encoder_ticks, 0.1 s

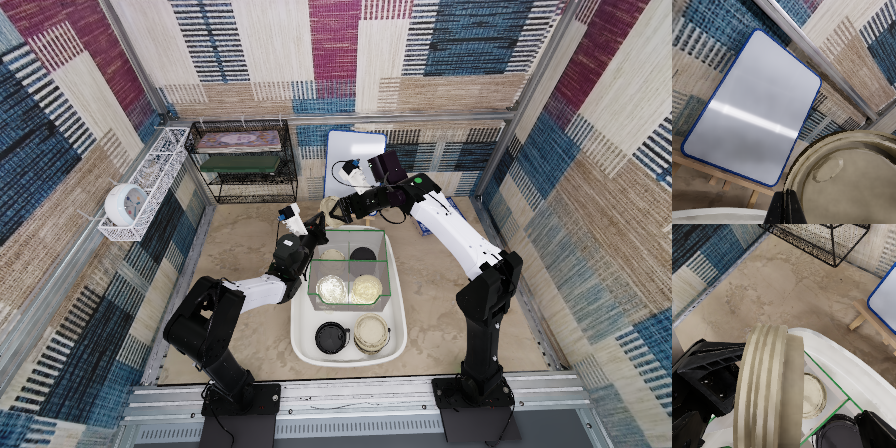R joints 31 112 121 -53 -24 2, 414 17 302, 35 68 -64, 69 -65 -32, 92. L joints -29 94 44 56 -5 -38, 430 85 255, 91 -40 7, -36 -69 63, 3. Camera -138 43 891, 64 0 -77, -3 -100 -2
2400,3325,3427,1445,1779,2072,92,1716,3120,2546,2682,1987,1616,3

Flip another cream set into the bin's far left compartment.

2400,3324,3428,1439,1782,2072,92,1716,3120,2546,2682,1987,1616,0
